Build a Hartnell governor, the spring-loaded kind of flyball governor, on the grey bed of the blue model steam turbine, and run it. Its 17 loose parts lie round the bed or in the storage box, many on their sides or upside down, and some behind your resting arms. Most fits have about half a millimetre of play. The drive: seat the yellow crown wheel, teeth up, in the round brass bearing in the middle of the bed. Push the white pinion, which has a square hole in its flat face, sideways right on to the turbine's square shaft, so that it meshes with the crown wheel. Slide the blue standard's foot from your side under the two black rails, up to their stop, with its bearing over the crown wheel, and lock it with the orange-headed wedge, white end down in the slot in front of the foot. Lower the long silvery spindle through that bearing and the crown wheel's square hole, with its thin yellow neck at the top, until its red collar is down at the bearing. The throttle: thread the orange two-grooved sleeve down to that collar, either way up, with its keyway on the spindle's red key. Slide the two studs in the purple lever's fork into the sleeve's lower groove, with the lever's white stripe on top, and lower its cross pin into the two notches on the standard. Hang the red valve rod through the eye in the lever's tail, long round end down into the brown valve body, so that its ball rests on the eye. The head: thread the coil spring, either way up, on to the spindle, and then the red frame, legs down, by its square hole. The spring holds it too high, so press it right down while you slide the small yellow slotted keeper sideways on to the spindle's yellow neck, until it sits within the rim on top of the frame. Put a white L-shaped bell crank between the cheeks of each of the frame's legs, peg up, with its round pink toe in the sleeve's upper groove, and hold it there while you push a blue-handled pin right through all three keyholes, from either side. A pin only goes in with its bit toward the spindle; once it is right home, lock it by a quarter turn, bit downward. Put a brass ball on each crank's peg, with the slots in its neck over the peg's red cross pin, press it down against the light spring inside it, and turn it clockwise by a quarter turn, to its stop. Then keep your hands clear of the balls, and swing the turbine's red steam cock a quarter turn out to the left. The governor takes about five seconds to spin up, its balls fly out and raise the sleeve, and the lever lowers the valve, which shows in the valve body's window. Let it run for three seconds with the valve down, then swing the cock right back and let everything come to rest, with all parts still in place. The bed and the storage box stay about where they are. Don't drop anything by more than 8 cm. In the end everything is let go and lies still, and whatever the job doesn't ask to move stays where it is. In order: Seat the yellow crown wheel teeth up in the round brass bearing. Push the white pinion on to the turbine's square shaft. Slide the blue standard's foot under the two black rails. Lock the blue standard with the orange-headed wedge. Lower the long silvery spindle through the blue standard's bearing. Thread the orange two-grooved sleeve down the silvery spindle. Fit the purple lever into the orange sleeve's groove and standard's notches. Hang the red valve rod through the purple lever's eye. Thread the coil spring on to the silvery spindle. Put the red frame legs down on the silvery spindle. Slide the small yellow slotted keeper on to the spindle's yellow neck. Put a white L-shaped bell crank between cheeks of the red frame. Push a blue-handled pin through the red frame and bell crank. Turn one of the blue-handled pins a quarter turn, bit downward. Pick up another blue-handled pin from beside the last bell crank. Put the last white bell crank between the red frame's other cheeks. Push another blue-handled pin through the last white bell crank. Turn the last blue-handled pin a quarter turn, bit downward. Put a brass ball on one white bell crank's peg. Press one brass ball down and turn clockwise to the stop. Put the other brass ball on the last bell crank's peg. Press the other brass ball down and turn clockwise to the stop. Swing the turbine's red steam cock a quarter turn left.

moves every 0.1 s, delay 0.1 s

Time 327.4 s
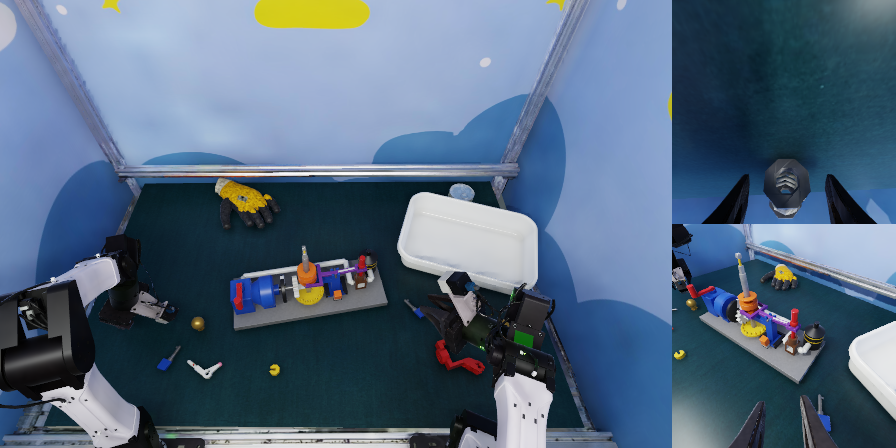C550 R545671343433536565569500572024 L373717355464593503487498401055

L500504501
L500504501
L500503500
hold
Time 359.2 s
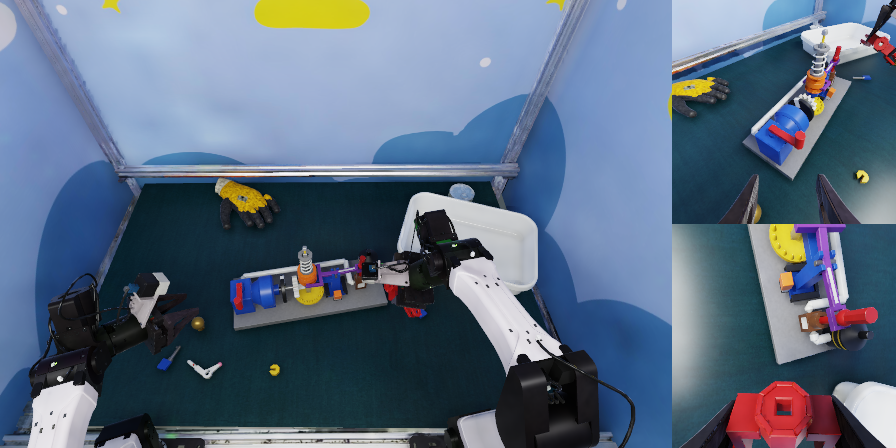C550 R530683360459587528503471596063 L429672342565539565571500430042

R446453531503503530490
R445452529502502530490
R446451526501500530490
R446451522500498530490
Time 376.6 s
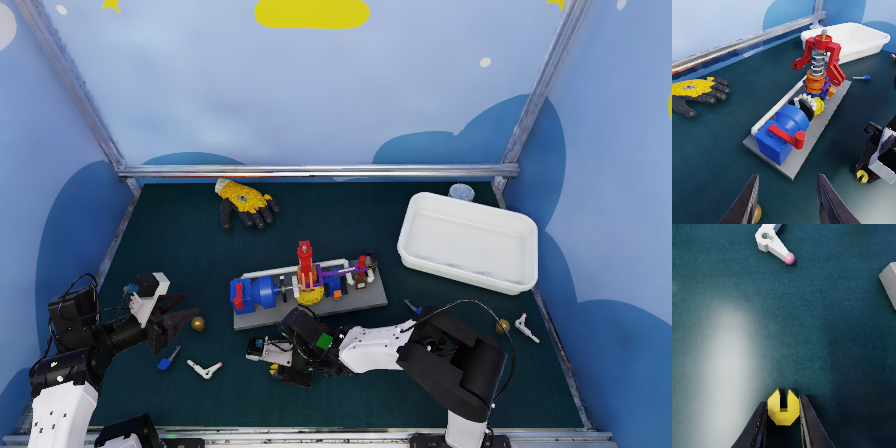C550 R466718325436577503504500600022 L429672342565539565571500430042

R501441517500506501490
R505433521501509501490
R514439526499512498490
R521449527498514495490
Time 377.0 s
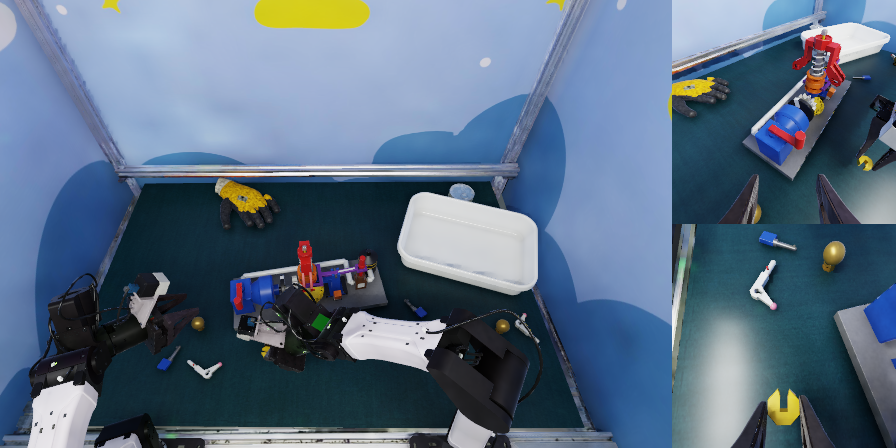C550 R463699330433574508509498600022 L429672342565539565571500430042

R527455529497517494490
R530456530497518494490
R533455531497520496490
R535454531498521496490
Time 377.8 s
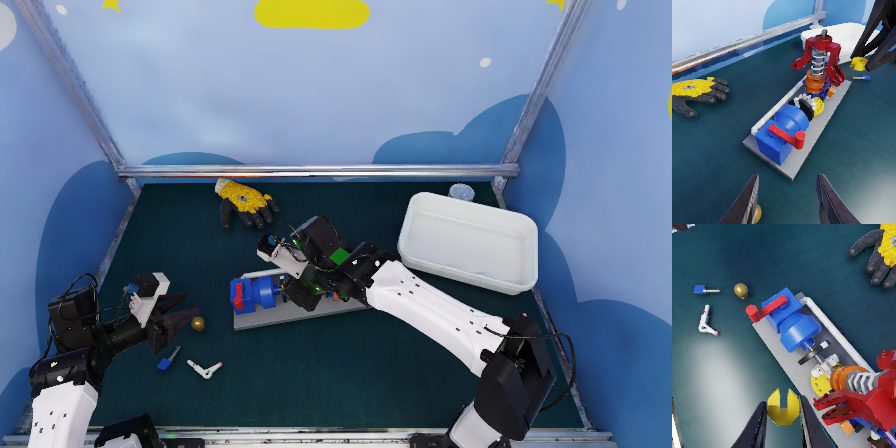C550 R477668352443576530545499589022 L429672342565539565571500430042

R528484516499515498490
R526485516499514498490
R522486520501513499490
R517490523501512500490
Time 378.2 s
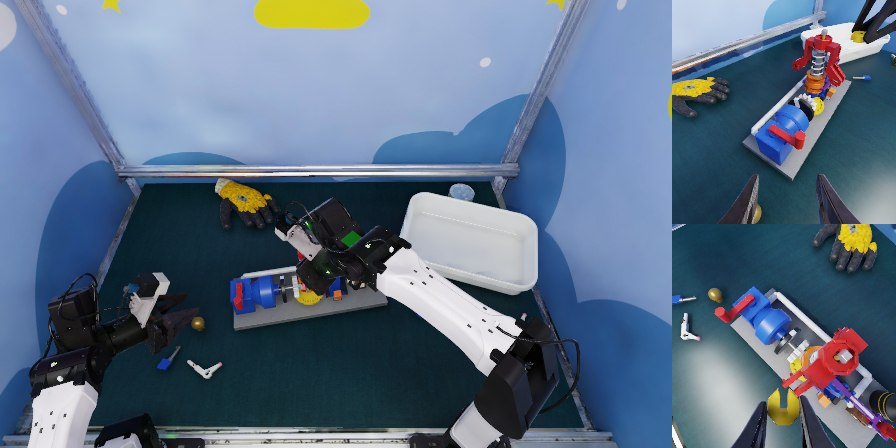C550 R484663358449578536558500582022 L429672342565539565571500430042

R513498522501511500490
R510502522500510499490
R507503520500509499490
R503505516500506499490
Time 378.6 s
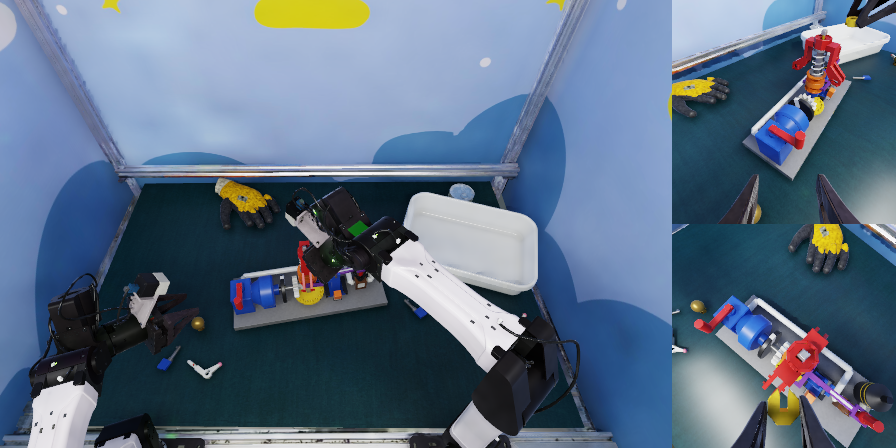C550 R488661363452578542565500576022 L429672342565539565571500430042

R500506512501504500490
R498506509
R496506510
R495508511
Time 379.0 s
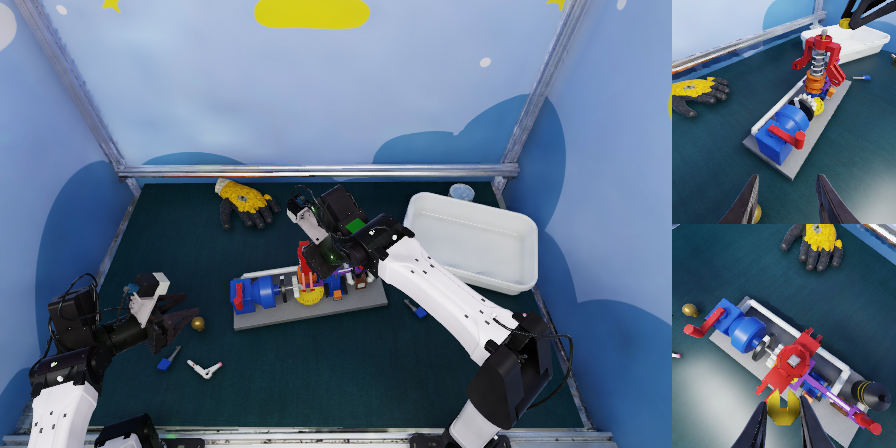C550 R488662365454578542568500574022 L429672342565539565571500430042

R495510512
R496508510
R498506508
R499504507
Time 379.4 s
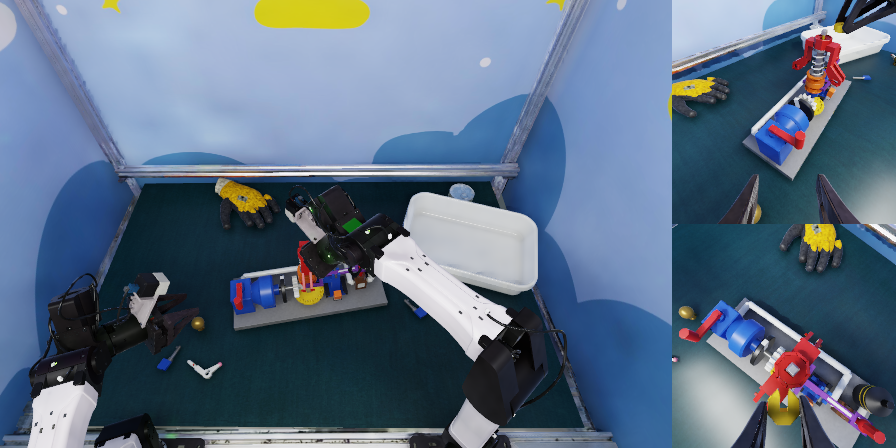C550 R487664367454578543568500573022 L429672342565539565571500430042

R499504506
R499504506
R499505506
R500505505
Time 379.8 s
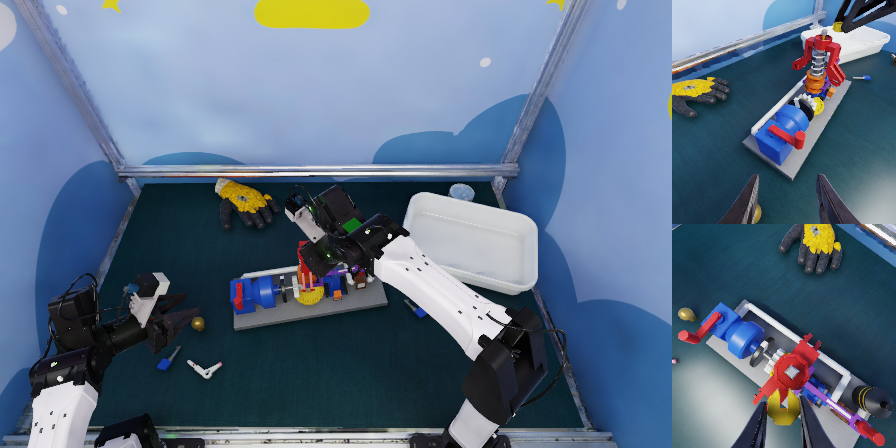C550 R486664367454577543568500573022 L429672342565539565571500430042

R500504503
R501503501
hold
hold
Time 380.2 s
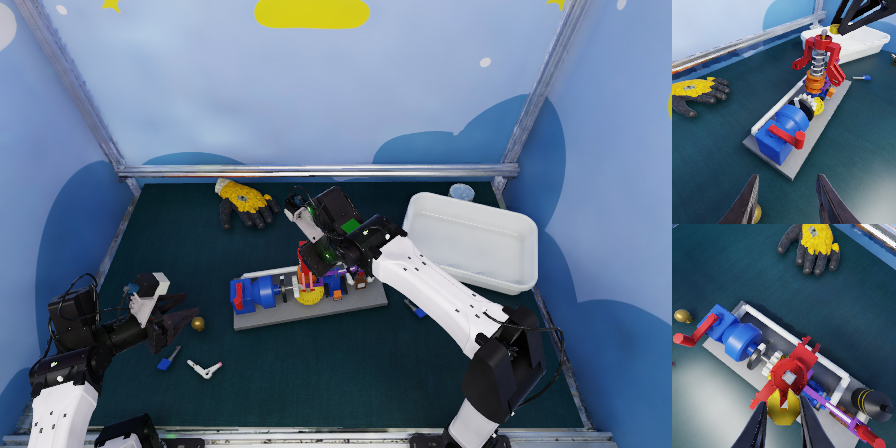C550 R486665368454577544569499573022 L429672342565539565571500430042

hold
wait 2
R503499502499495499490
R505499504498491498490
R505499504498489498490
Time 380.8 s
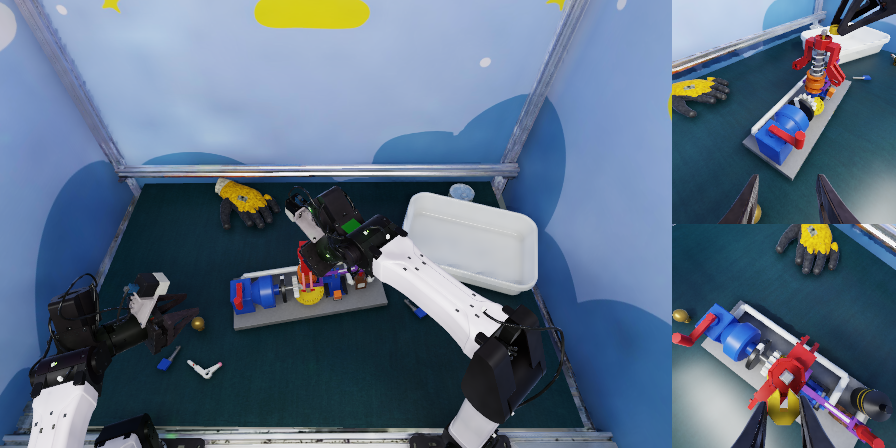C550 R487665369455578544569499573022 L429672342565539565571500430042

R500497499499490499490
R496495494499492500490
R495494493499494500490
R496494494499495500490
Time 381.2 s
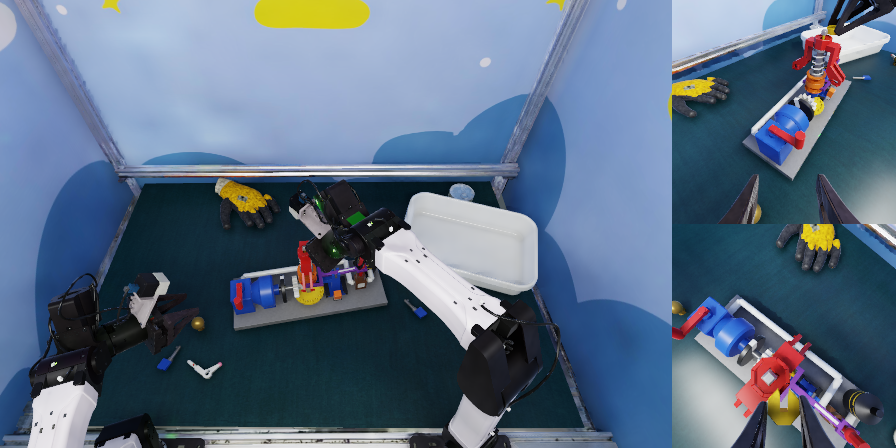C550 R489666371454579541565498576022 L429672342565539565571500430042

R496495494499495501490
R497497495499496501490
R498499496
R499499498
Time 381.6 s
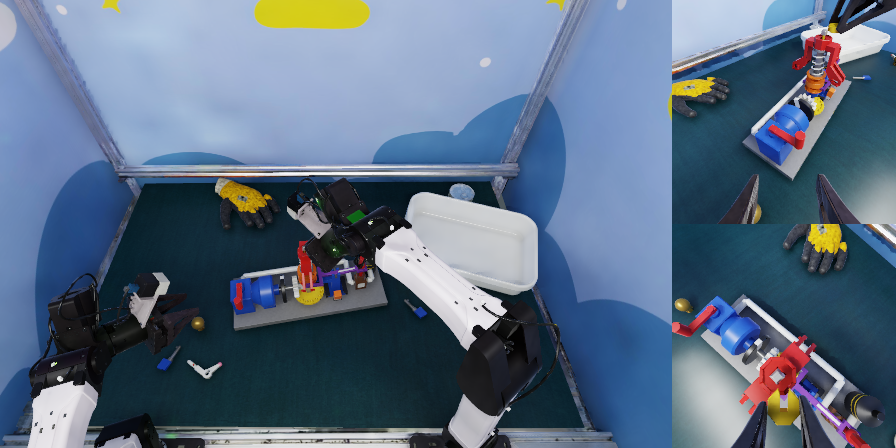C550 R488665370452579539562499578022 L429672342565539565571500430042

hold
hold
hold
hold
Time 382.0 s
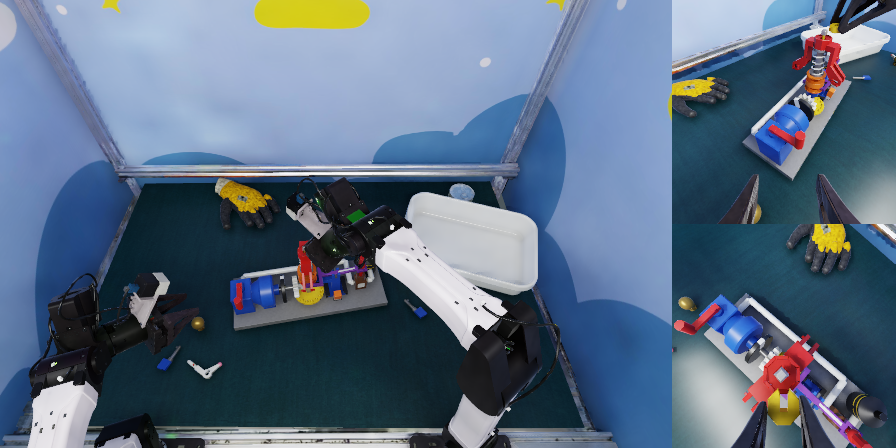C550 R488665370452579538561499579022 L429672342565539565571500430042

R498502500
R496505500
R495506500501500500490
R497509501
R497511501
R498513500
R498512500
R497509500
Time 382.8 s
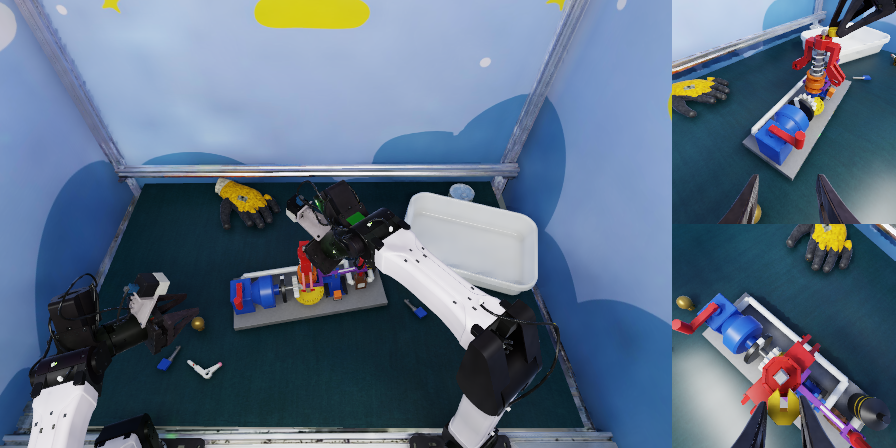C550 R487667370452579538561499579022 L429672342565539565571500430042

R498507500
R498505500
R499506499
R499506499
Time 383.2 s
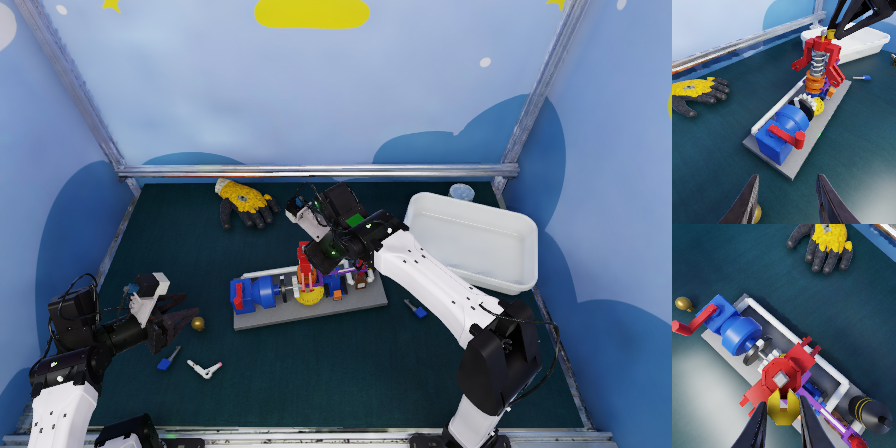C550 R487667370451578539561499579022 L429672342565539565571500430042

R500506499
R500505499
R501503499
R501502499
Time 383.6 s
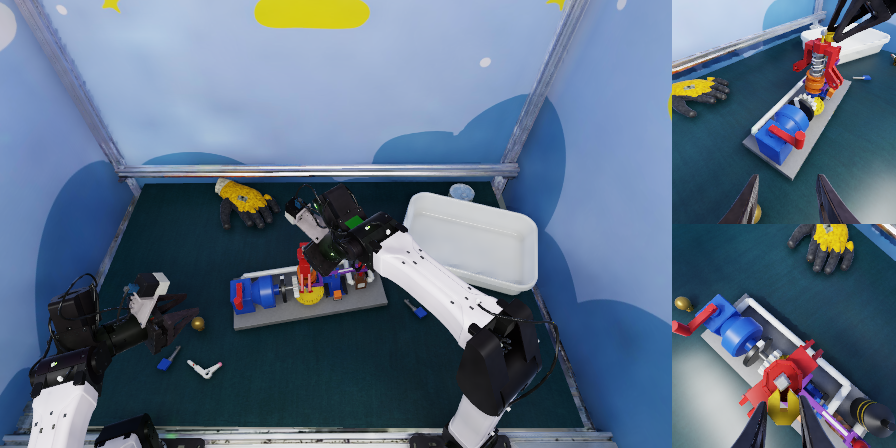C550 R486668370451578539561499579022 L429672342565539565571500430042

R502502499
R502502498
R503501498
R503502498
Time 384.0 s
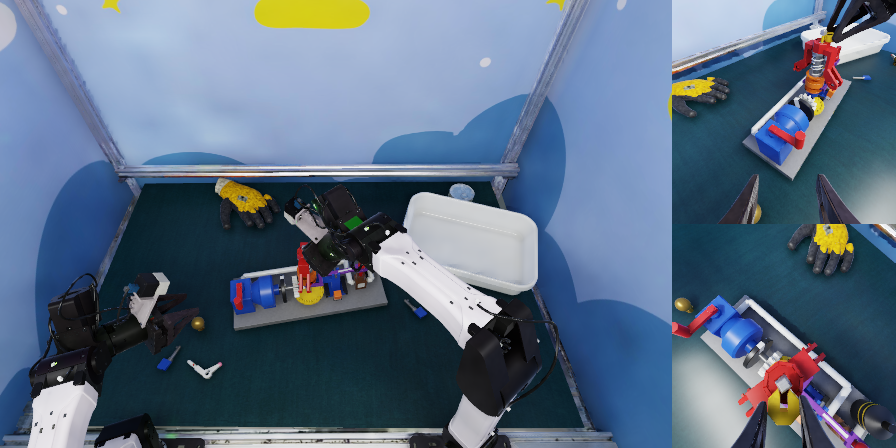C550 R486668370451578539561499579022 L429672342565539565571500430042

R503502498
R502501498
R502501499
R502501499
R502501499
R502501499
R502501499
R502501499
R501501499
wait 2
R500502499500507499490
R500502500500514499490
R498502501500513499490
R498502503499509500490
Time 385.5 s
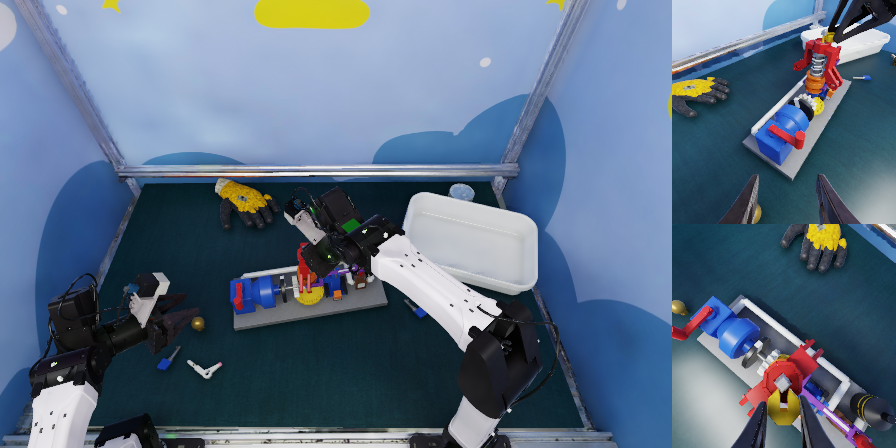C550 R486668370455578543566497575022 L429672342565539565571500430042

R497502504499505500490
R496502505
R493502506
R491502507
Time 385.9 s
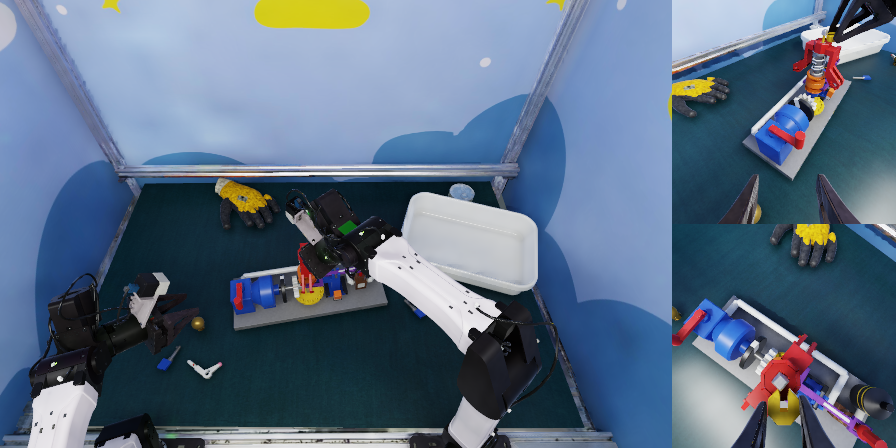C550 R487668370458579544570497571022 L429672342565539565571500430042

R489502508
R489502508
R489502509
R488502509
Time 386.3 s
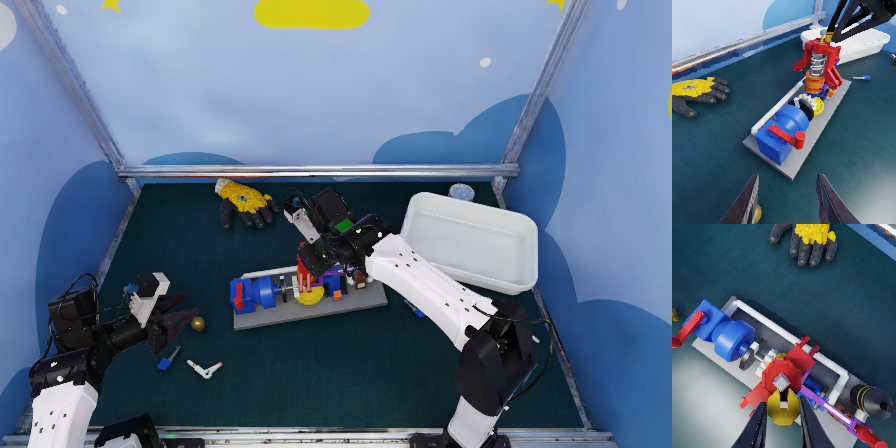C550 R486668370459580544571497571022 L429672342565539565571500430042

R489502508
R490502508
R491502507
R491502507
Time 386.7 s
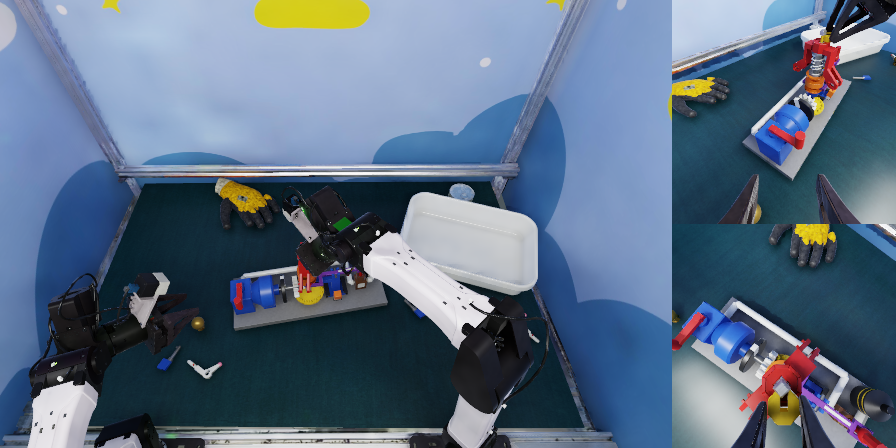C550 R485668371459580544571497571022 L429672342565539565571500430042

R491502507
R491502506
R492502506
R494502504
R496502503
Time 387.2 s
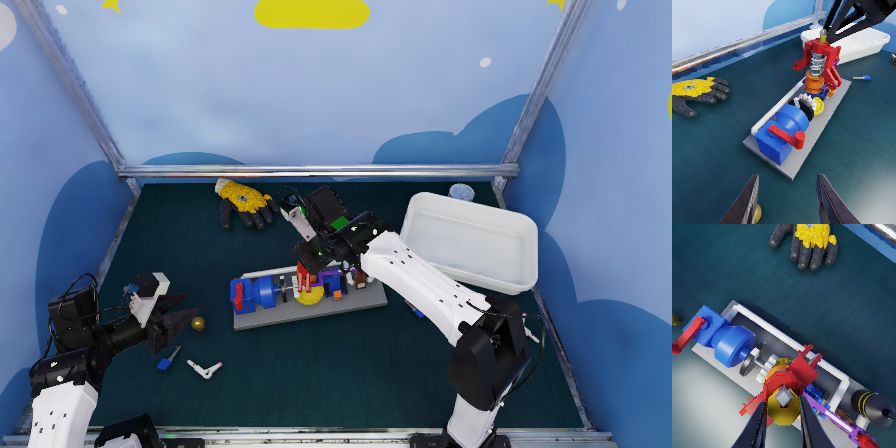C550 R484668372458579545571497571022 L429672342565539565571500430042

R498502502
hold
hold
hold
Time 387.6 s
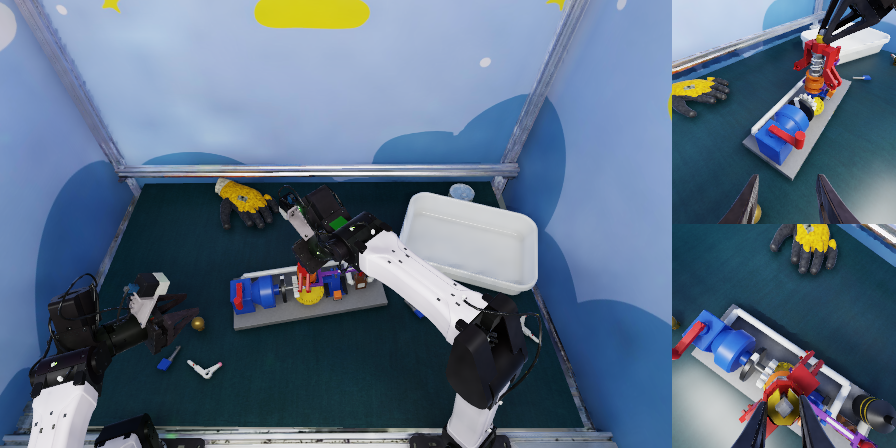C550 R483668373458579545571497571022 L429672342565539565571500430042

hold
R499500500500500501490
R497498502
R498498502
R498498501
R499498501
R499498501
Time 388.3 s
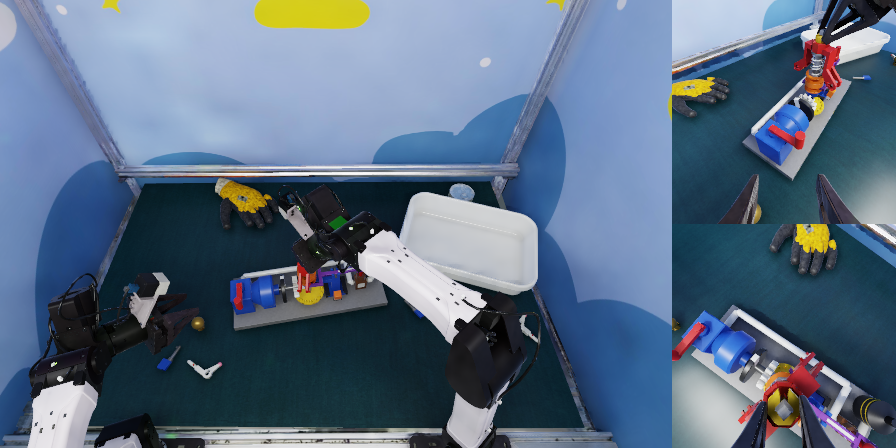C550 R483668373458579545571498571022 L429672342565539565571500430042

hold
hold
R499498501
R499498501
hold
R499498500
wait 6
R499499500501499501514
R499499501501499501509
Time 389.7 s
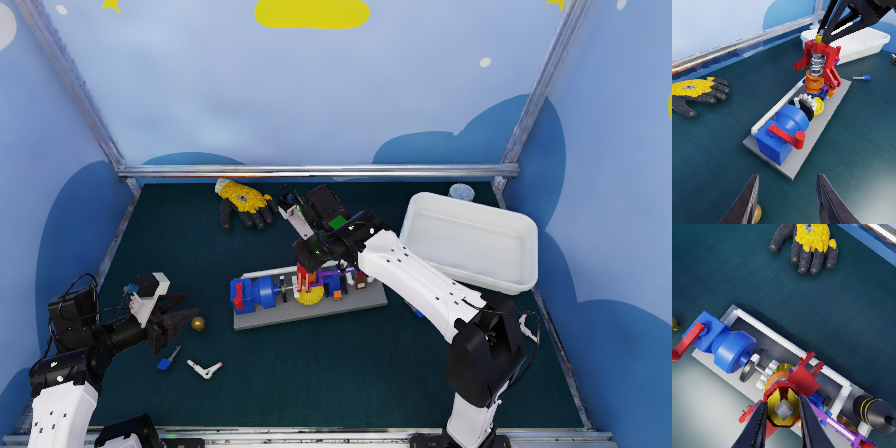C550 R483668373458579545571498570022 L429672342565539565571500430042

R499499500501499501507
hold
hold
R502501499
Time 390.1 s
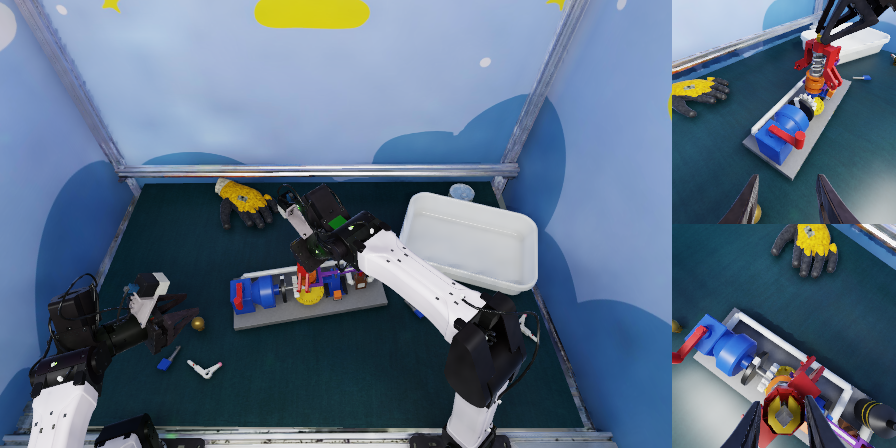C550 R482668373457578545571498571030 L429672342565539565571500430042

R502500499
R502499499
R502499499
R502499499
R502499499
R501499499
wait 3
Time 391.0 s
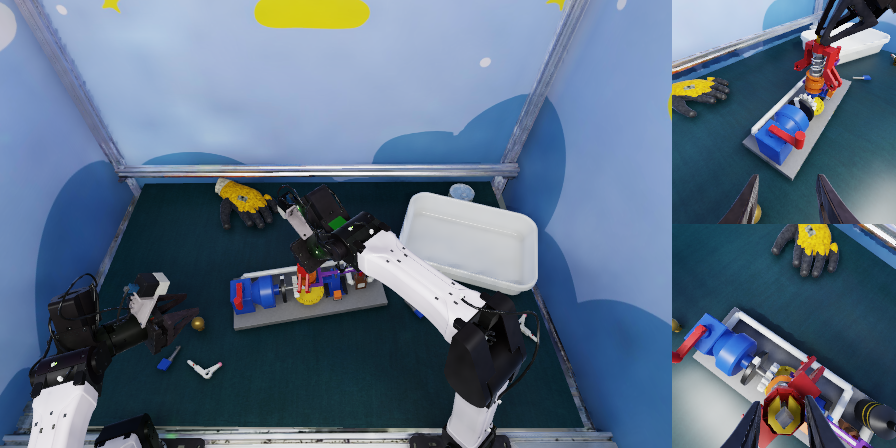C550 R482669373456578545570498571030 L429672342565539565571500430042

R502499499
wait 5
R508493493499501499500
R515486486498501498500
R519478482498501498500
R518471483
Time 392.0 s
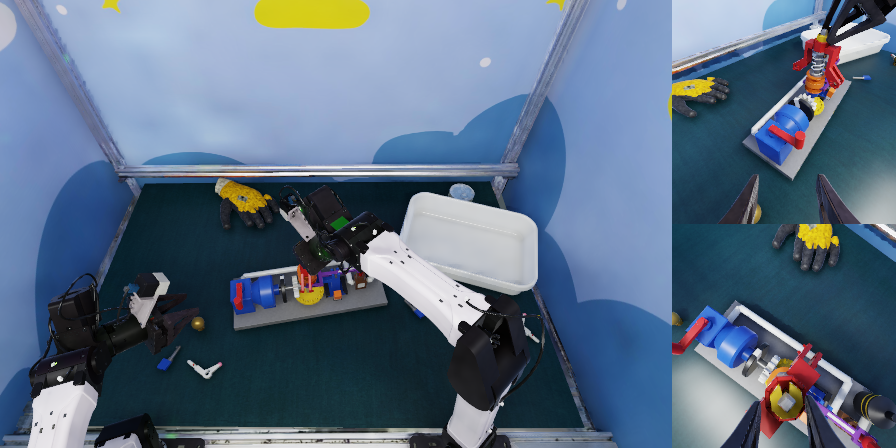C550 R484668370458580543570498571030 L429672342565539565571500430042

R522473497499508502500
R527477511498515505500
R533486521496521506500
R535493523494525507500
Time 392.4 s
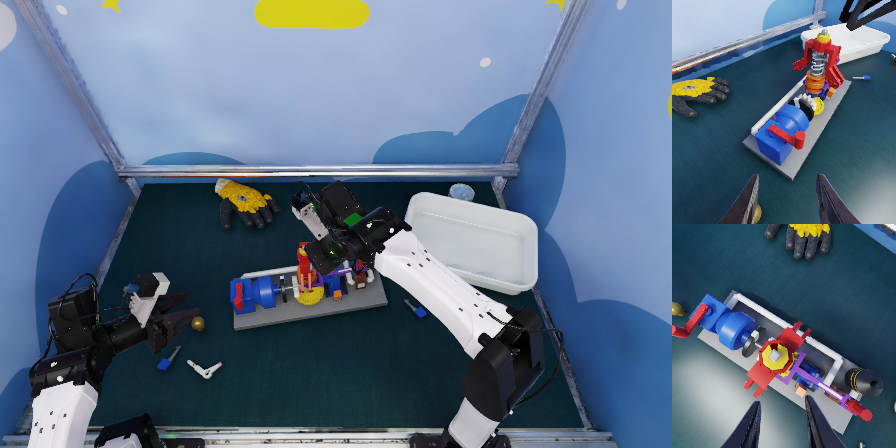C550 R492663368462582543575500566030 L429672342565539565571500430042

R534496521494526507500
R533497520494526507500
R534499520494527507500
R535501519494527507500
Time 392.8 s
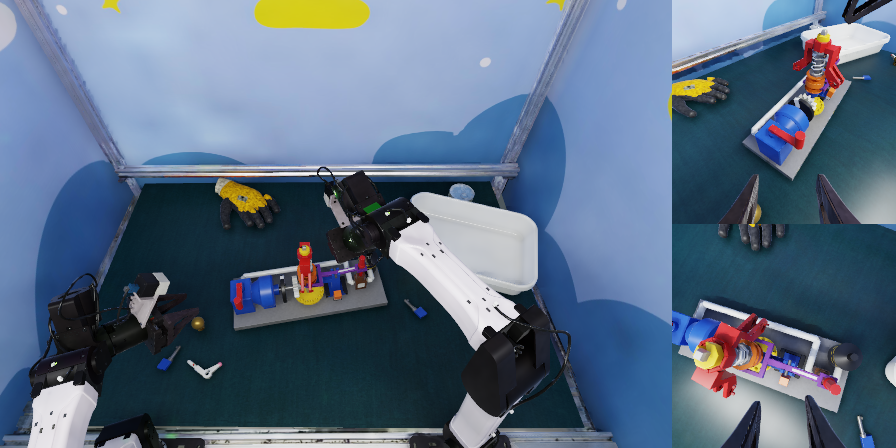C550 R504665374469584544588508546030 L429672342565539565571500430042

R535504518494528506500
R536506517493528505500
R537509516493528505500
R538511516493528505500
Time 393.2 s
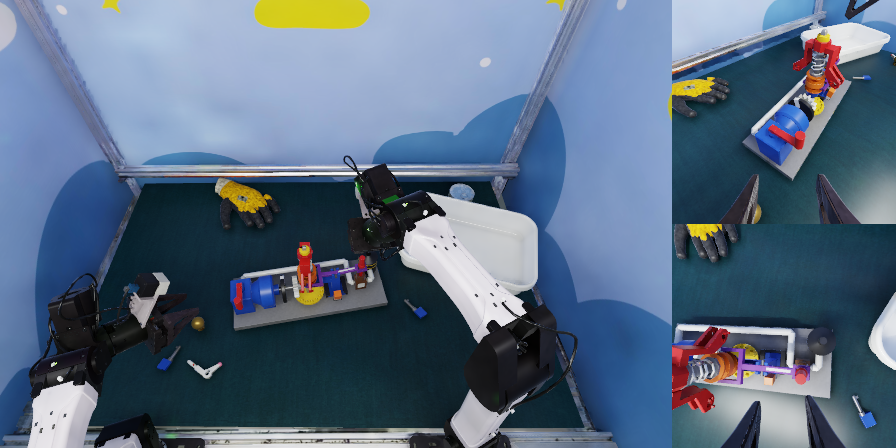C550 R515666378476586544596516521030 L429672342565539565571500430042

R538513515493528504500
R538515513493528504500
R538516512492528504500
R538518511492528504500
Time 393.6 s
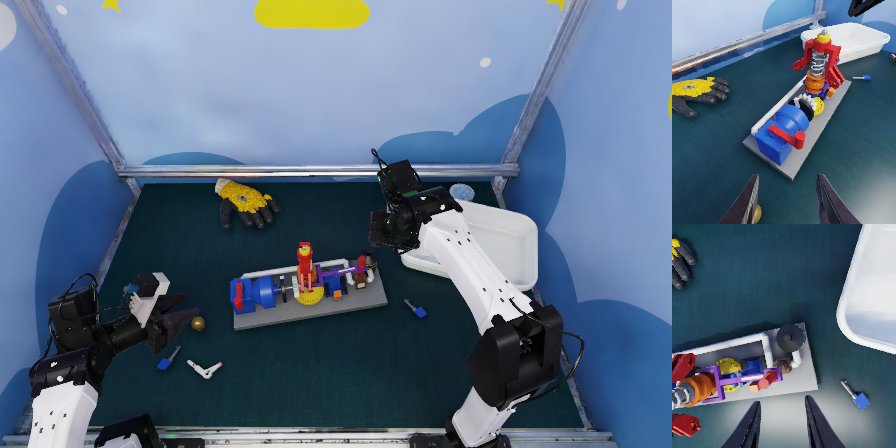C550 R527668381483589543598521494030 L429672342565539565571500430042

R539517510492528503500
R538517509493528503500
R539517507493529503500
R539518506493529503500
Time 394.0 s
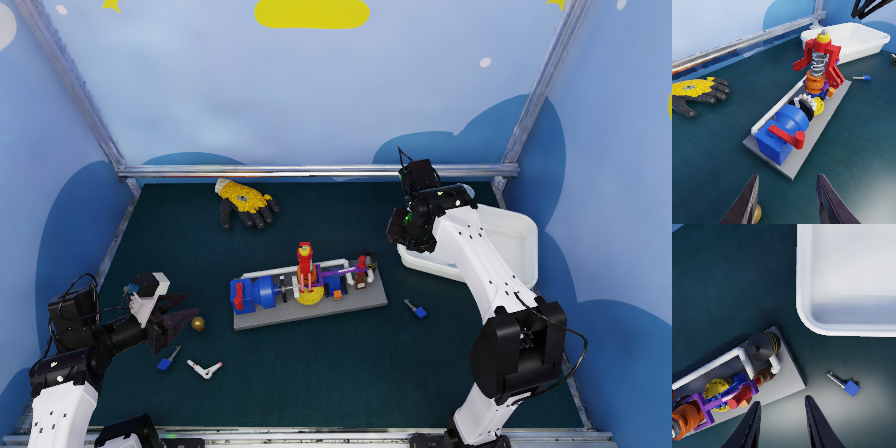C550 R539672382490591540592524468030 L429672342565539565571500430042

R539518504493529503500
R539518503493529503500
R539517502493529503500
R539517501493529502500
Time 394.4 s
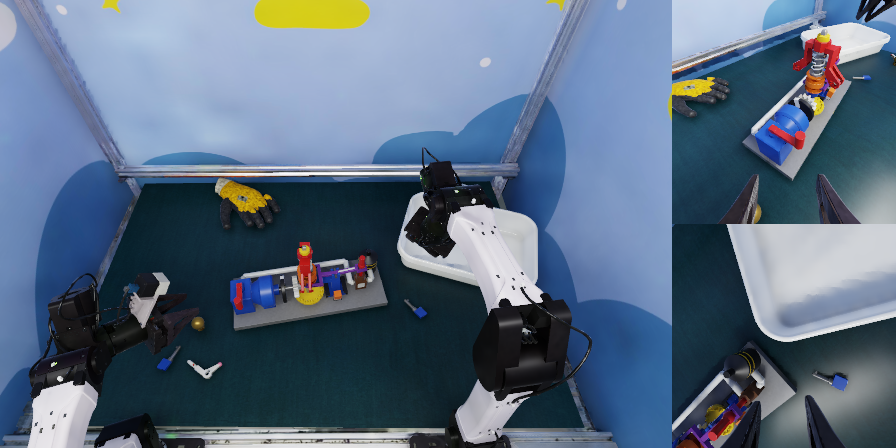C550 R550676382496593536578525443030 L429672342565539565571500430042

R539517499493529502500
R539517497494529502500
R539517495494529502500
R539517495494529502500
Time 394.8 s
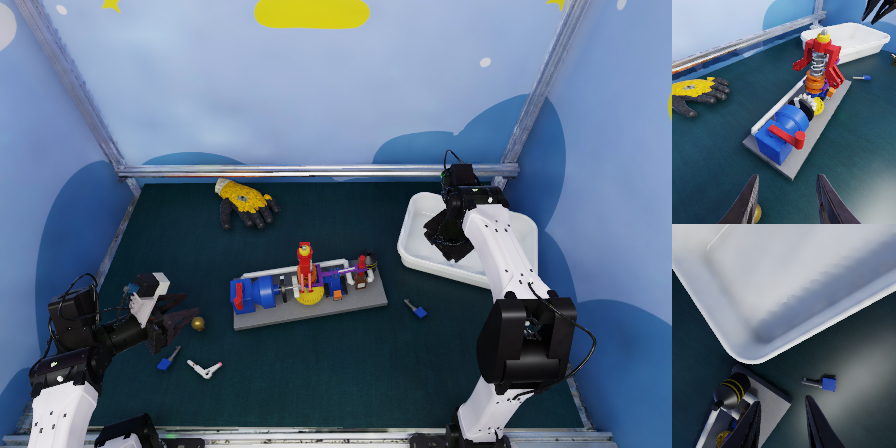C550 R562679381501595530559524423030 L429672342565539565571500430042

R538516494494528502500
R538517493493528501500
R538518491493529501500
R537518489493529501500
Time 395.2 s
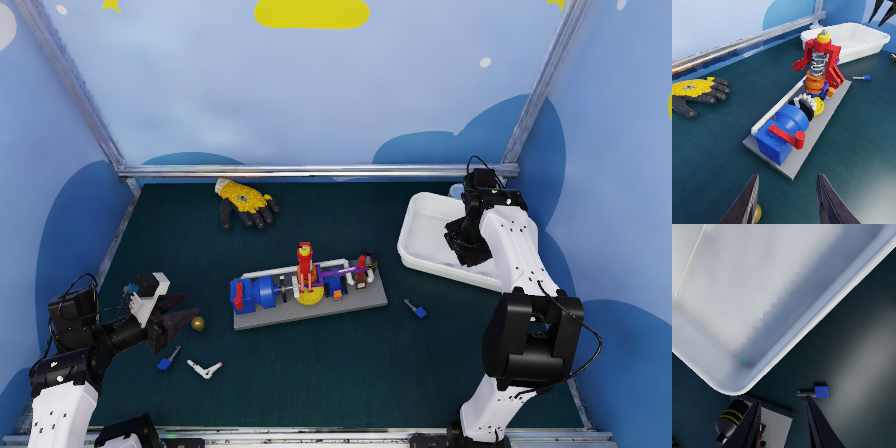C550 R573682378505597525536522409030 L429672342565539565571500430042

R537517487493529501500
R536517486493529501500
R535517485493529501500
R535518484493529501500
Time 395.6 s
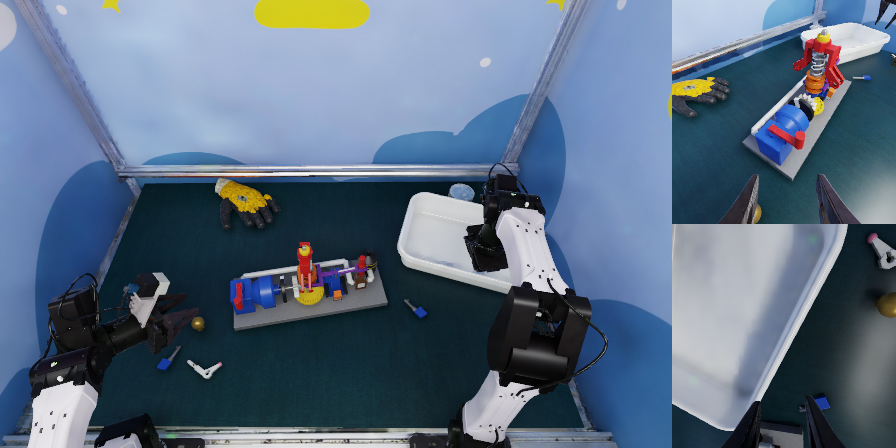C550 R583685375507598519509519402030 L429672342565539565571500430042

R534517483493529501500
R534517482493529501500
R533517480492529501500
R532518478492529500500
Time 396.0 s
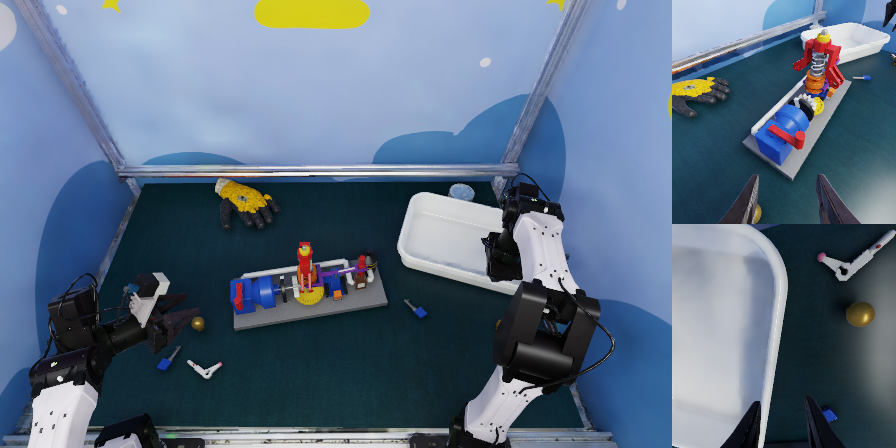C550 R593688370508599513482514403030 L429672342565539565571500430042

R530518477492529500500
R529518476492529500500
R529517475492529500500
R529518474492529501500
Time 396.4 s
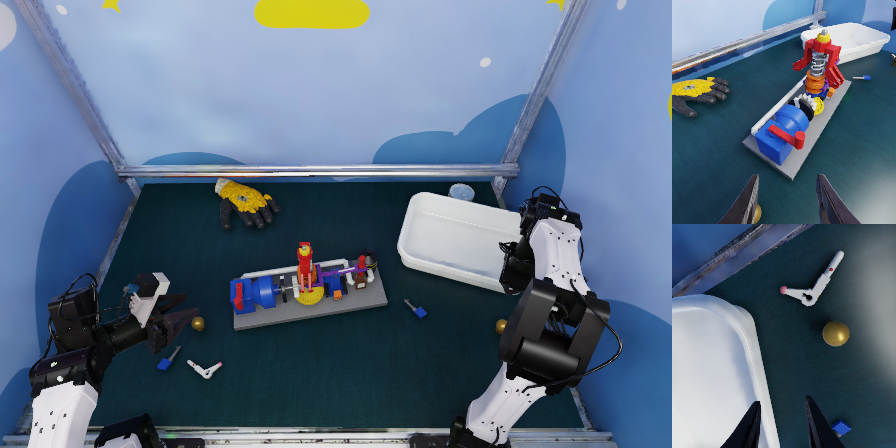C550 R601692364509599507456510411030 L429672342565539565571500430042

R527519472491529501500
R526520472491528501500
R518516479492520500500
R515517481492518500500
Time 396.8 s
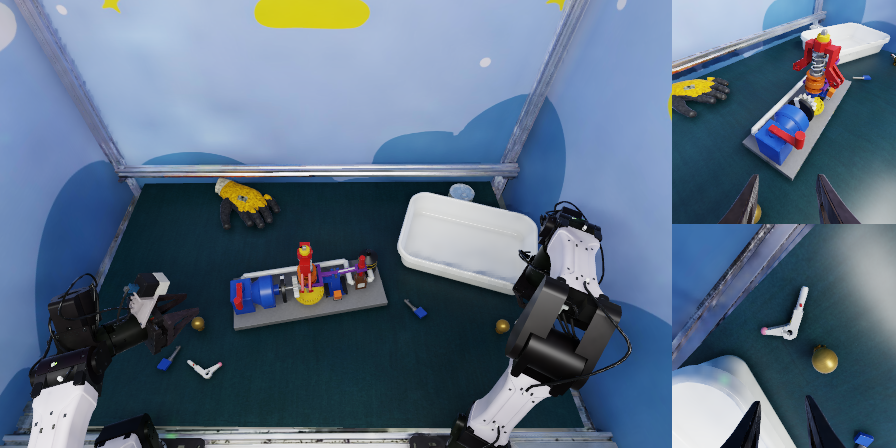C550 R609696357507600500433505426030 L429672342565539565571500430042

R513517483493516499500
R513519482493515499500
R514519484494514499500
R512514490495511498500
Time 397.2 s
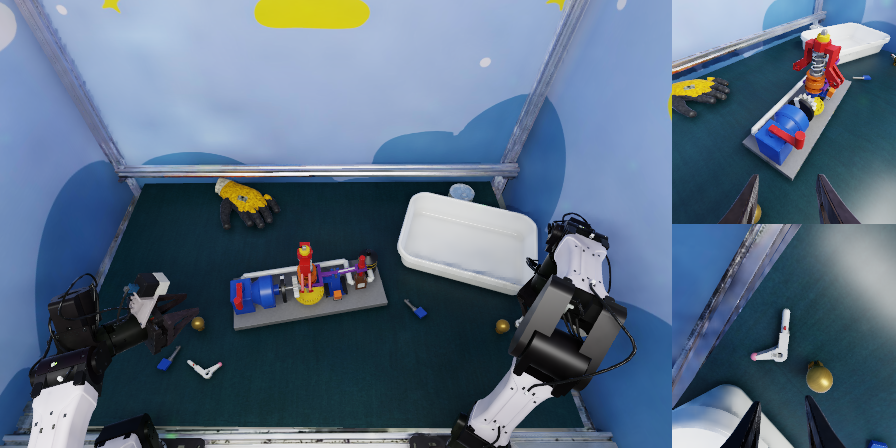C550 R611699352505600496424501436030 L429672342565539565571500430042

R510513494496507498500
R508514496496504498500
R507516496496503498500
R507516497496503498500
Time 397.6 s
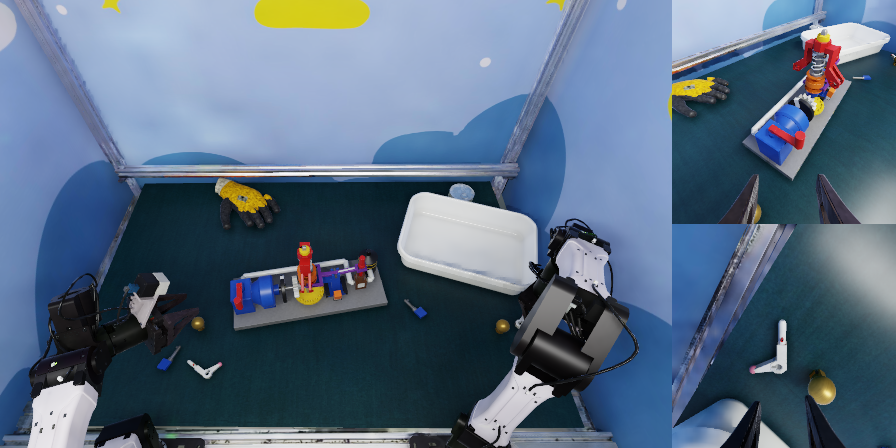C550 R612702351505600495420501439030 L429672342565539565571500430042

R507516497496503498500
R508514497496503498500
R508512497496503498500
R507509497496502498500
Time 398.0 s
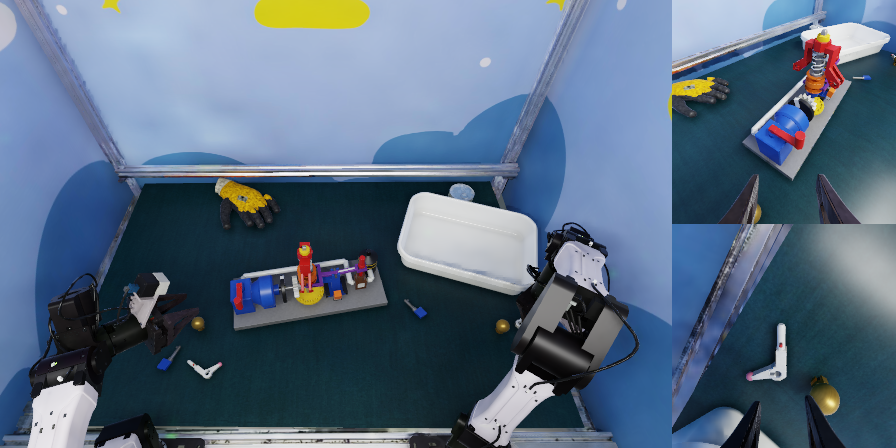C550 R612705351505600495420500440030 L429672342565539565571500430042

R507508496496502498500
R506507495496502498500
R506507495496502498500
R506506495496502498500
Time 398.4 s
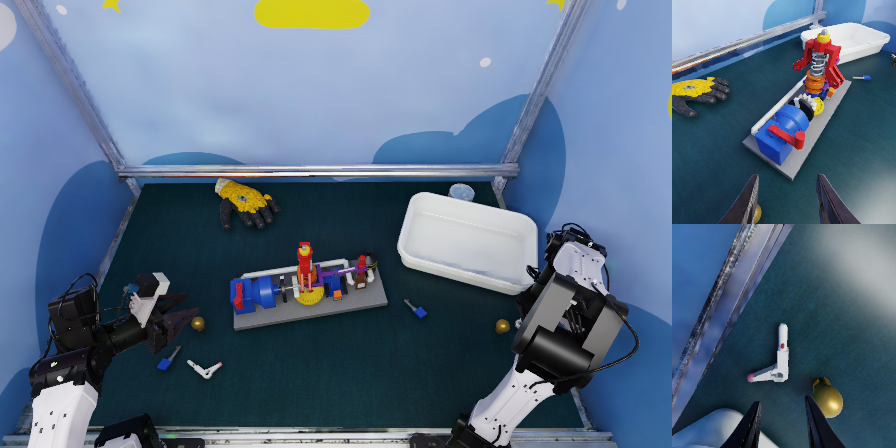C550 R612705351505600495420501440030 L429672342565539565571500430042

R506505496497502499500
R504503497498502499500
R502501499
hold
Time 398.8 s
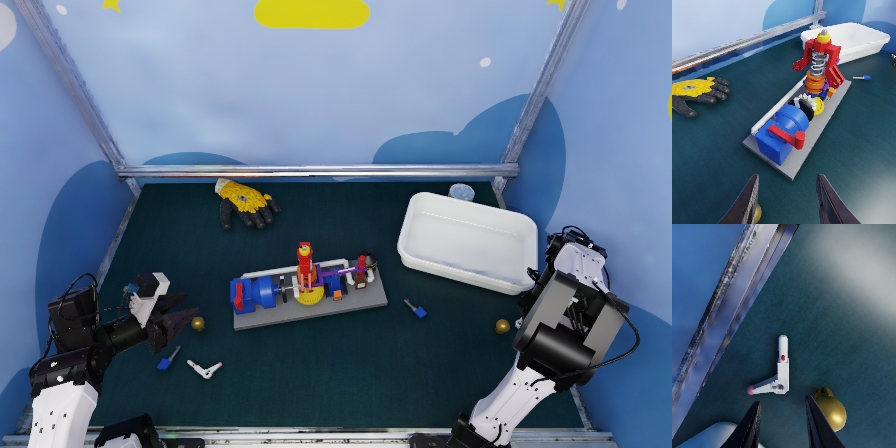C550 R614707349506599491419500441030 L429672342565539565571500430042

hold
hold
hold
R499508501500499500500
R499516501500498499500
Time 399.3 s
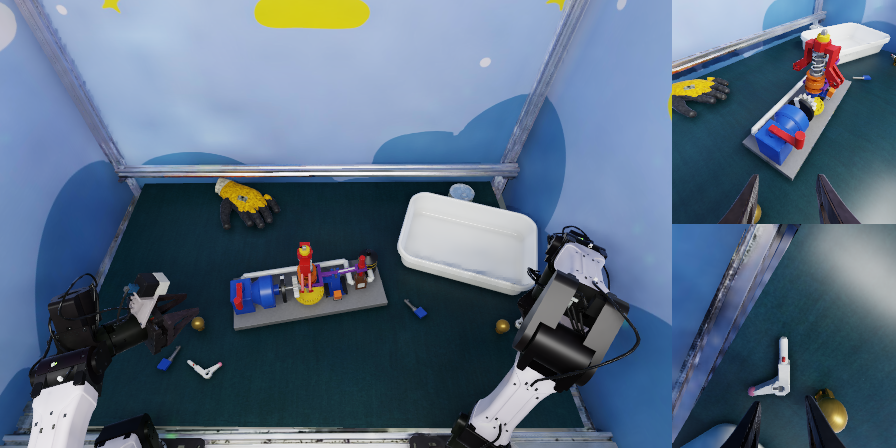C550 R614707349506599491419500442030 L429672342565539565571500430042

R499516500
R500518499
R502515501
R502514500
